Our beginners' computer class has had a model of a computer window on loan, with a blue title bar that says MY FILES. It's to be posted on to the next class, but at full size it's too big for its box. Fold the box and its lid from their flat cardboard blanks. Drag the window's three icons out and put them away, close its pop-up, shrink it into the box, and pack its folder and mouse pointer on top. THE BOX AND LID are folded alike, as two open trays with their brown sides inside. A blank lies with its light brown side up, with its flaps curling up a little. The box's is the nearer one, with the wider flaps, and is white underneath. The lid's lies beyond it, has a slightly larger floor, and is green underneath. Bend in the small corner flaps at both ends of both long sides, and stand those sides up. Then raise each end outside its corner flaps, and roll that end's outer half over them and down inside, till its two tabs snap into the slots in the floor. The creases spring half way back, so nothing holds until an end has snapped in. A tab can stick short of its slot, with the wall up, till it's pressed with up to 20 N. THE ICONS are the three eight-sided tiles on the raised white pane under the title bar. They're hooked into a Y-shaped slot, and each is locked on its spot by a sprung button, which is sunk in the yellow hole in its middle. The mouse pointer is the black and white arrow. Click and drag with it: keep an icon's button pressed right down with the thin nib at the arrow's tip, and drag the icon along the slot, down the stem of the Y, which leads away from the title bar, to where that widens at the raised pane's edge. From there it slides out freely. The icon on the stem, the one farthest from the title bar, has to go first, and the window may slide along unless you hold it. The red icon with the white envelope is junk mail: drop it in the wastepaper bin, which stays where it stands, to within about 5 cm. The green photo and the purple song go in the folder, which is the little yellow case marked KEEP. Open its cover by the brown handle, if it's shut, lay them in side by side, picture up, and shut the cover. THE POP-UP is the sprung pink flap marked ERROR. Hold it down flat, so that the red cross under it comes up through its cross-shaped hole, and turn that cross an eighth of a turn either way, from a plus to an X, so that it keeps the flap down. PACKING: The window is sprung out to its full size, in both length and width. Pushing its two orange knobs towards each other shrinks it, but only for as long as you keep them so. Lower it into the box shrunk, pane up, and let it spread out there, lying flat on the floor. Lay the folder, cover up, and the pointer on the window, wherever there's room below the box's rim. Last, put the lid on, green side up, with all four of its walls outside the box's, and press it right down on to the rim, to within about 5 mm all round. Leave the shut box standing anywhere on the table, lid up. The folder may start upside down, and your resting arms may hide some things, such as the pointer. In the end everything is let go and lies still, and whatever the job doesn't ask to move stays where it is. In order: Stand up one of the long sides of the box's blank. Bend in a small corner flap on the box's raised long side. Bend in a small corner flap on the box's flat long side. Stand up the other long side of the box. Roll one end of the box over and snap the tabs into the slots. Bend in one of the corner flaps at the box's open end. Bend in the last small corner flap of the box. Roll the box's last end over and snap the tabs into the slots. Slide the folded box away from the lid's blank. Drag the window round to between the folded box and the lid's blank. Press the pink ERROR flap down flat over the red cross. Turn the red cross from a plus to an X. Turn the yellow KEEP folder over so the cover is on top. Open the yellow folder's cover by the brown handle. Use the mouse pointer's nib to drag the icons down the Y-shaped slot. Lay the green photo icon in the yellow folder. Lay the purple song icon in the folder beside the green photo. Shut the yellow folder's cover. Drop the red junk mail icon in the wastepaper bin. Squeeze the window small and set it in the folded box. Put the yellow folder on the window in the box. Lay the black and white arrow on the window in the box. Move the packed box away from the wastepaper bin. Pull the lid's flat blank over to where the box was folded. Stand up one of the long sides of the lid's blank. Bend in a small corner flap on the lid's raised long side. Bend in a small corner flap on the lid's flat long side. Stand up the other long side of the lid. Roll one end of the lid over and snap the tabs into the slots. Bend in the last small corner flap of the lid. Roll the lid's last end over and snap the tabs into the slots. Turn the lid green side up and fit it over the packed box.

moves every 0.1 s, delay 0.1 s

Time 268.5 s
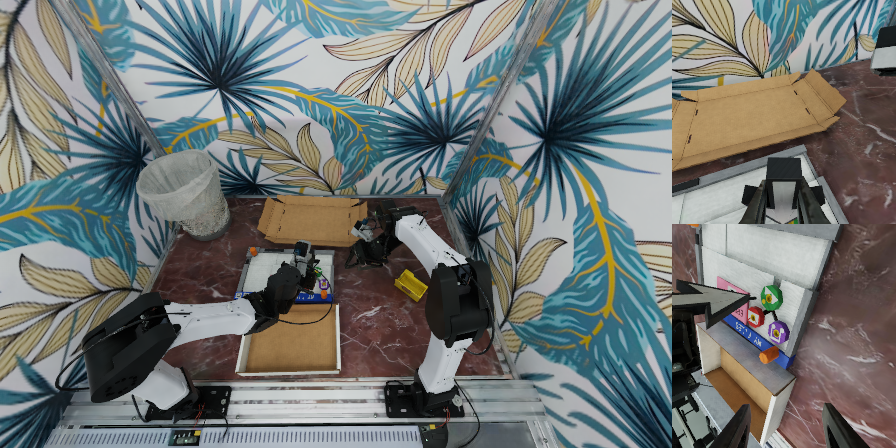C552 R515668342440580489577560521052 L484661351532529590594503466019

L510491502503499495490
L508496502503499496490
L506498503503499496490
L504498503503498495490
L504494503504498494490
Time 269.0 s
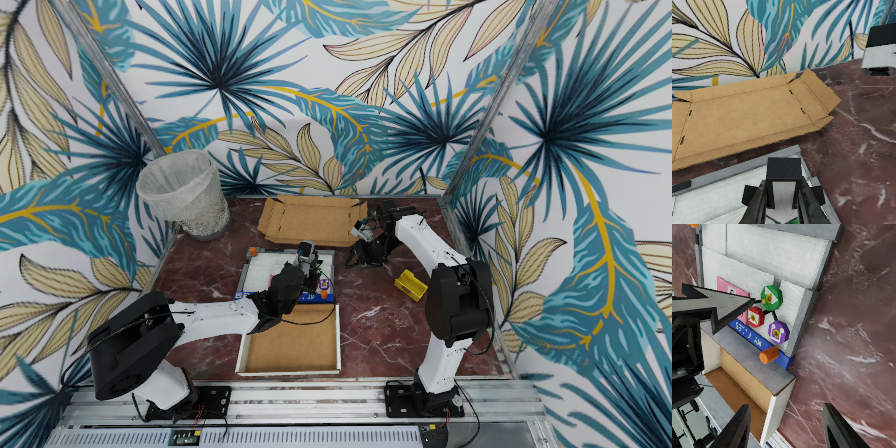C552 R515668342440580489577560521052 L486662351533529590594503465019

L503492503504498494490
L503492503504498495490
L502492502503498495490
L502492502503498495490
L502493502503498495490
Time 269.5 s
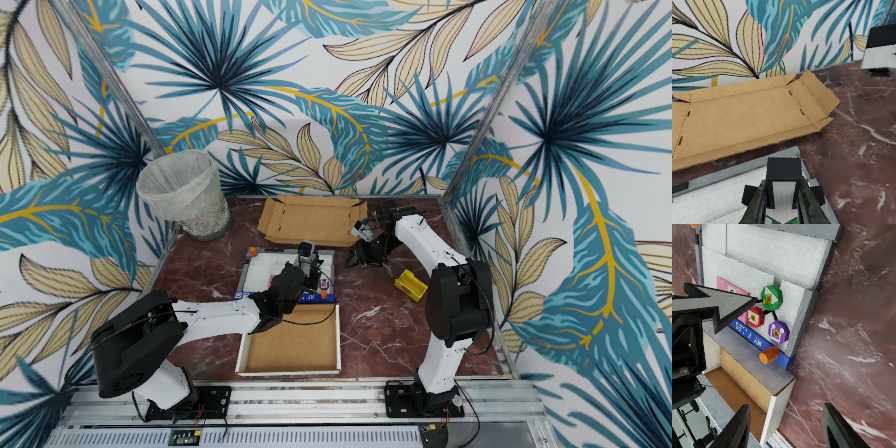C552 R515668342440580489577560521052 L486662351533528590594502465019

L502493502503498496490
L502493502503498496490
L502493502503498496490
L502493502503498496490
L502493502503498496490
L502493502503498496490
L501494502502499496490
L500495502502499497490
L500497501
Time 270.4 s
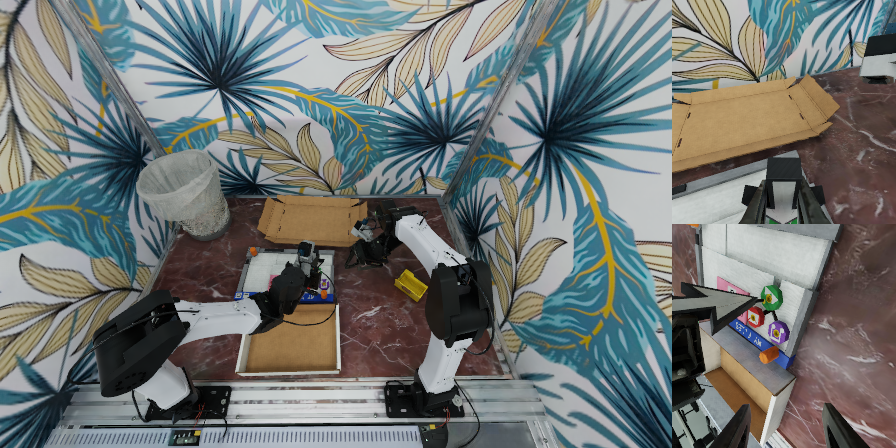C552 R515668342440580489577560521052 L487661351533526591594500466019

L500498501
hold
hold
hold
L500504500
L500508500
